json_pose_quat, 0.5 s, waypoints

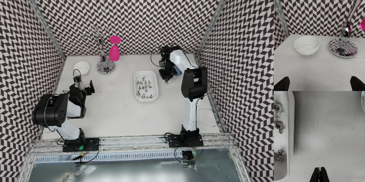R 384 -233 110, -4 -5 -100, 24 -97 4, 6. L 372 317 122, 98 6 -19, 7 -100 3, 91. Camera -184 -2 891, 53 -3 -85, -4 -100 1
{"right": {"position": [0.384, -0.233, 0.110], "rotation": [0.024, 0.992, 0.122, -0.024], "gripper": 0.006}, "left": {"position": [0.372, 0.317, 0.122], "rotation": [0.011, -0.771, -0.037, -0.635], "gripper": 0.091}}

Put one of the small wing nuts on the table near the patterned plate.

{"right": {"position": [0.395, -0.283, 0.065], "rotation": [0.003, 0.994, 0.110, -0.003], "gripper": 0.000}, "left": {"position": [0.372, 0.317, 0.123]}}
